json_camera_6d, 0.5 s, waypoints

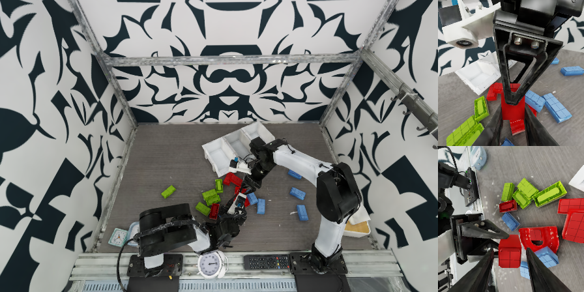R 96 182 815, -56 73 40, 26 -31 92, 49. L 81 217 814, 38 -60 70, 90 41 -13, 31. Camera 884, -1 -61 -79
{"right": {"position": [0.096, 0.182, 0.815], "rotation": [-0.791, -0.612, 0.017, 0.257, -0.306, 0.917], "gripper": 0.049}, "left": {"position": [0.081, 0.217, 0.814], "rotation": [0.216, -0.682, -0.699, 0.901, 0.414, -0.126], "gripper": 0.031}}

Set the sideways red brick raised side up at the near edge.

{"right": {"position": [0.097, 0.188, 0.817], "rotation": [-0.787, -0.616, 0.030, 0.266, -0.296, 0.917], "gripper": 0.022}, "left": {"position": [0.081, 0.217, 0.814], "rotation": [0.212, -0.691, -0.691, 0.904, 0.408, -0.130], "gripper": 0.020}}
